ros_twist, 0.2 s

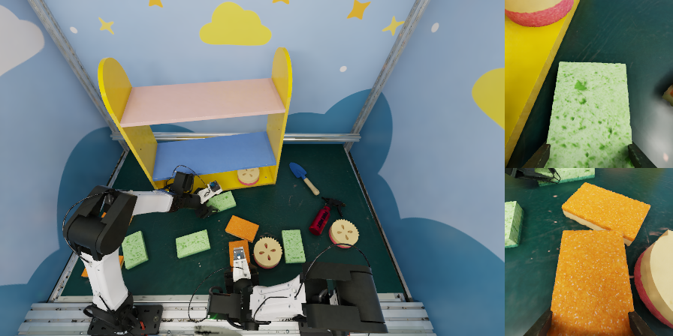R 142 -29 26, 76 11 -64, 16 -99 1, 59. L 392 87 14, 30 -63 -71, -90 -43 1, 62. Camera -51 -55 800, 63 -2 -78, -1 -100 2

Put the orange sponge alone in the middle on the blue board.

right_twist: {linear: {x: 0.000, y: -0.001, z: 0.002}, angular: {x: 0.00, y: 0.00, z: 0.00}}
right_gripper: {position: 0.052}
left_twist: {linear: {x: -0.001, y: 0.000, z: -0.002}, angular: {x: -0.01, y: -0.01, z: 0.00}}
left_gripper: {position: 0.055}
